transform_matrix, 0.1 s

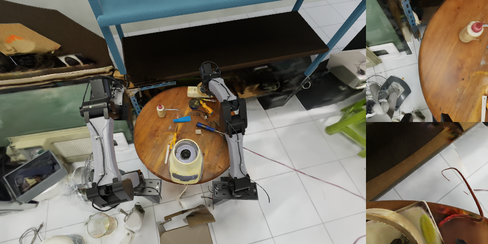R 552 -133 50, 44 -22 -87, -39 -92 3, 47. L 259 278 275, 49 0 -87, 0 -100 0, 26. Camera -138 6 958, 46 2 -89, 3 -100 -1
right matrix: 0.806 -0.391 0.445 0.552 -0.326 -0.920 -0.219 -0.133 0.495 0.031 -0.869 0.050; gripper: 0.047
left matrix: 0.874 0.004 0.486 0.259 0.003 -1.000 0.003 0.278 0.486 -0.001 -0.874 0.275; gripper: 0.026

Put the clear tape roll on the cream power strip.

right matrix: 0.821 -0.373 0.432 0.543 -0.321 -0.928 -0.192 -0.129 0.472 0.019 -0.881 0.057; gripper: 0.048
left matrix: 0.874 0.004 0.486 0.259 0.003 -1.000 0.004 0.278 0.486 -0.002 -0.874 0.275
